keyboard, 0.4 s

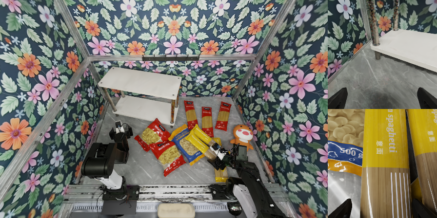R 304 849 297, -48 73 49, 72 1 70, 79. L -304 792 479, -34 20 92, 94 8 33, 95. Camera 897, -1 78 63, 100 1 0

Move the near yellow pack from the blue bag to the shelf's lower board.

R> a1 f12 s1 x4
